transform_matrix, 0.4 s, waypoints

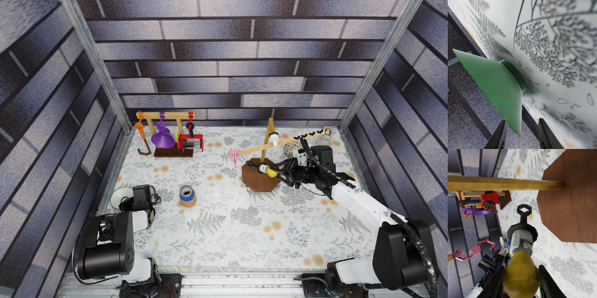R 350 -134 177, 46 73 -51, -22 -46 -86, 38. L 264 464 33, 36 74 -57, -61 -27 -74, 34. Camera -120 59 893, 63 0 -78, 0 -100 0
right matrix: 0.862 -0.221 0.457 0.350 -0.506 -0.457 0.732 -0.134 0.047 -0.861 -0.506 0.177; gripper: 0.038
left matrix: 0.706 -0.611 0.358 0.264 -0.612 -0.273 0.742 0.464 -0.355 -0.743 -0.567 0.033; gripper: 0.034

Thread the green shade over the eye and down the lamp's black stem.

right gripper: 0.000
left matrix: 0.691 -0.609 0.389 0.270 -0.641 -0.269 0.719 0.461 -0.333 -0.746 -0.577 0.031; gripper: 0.011
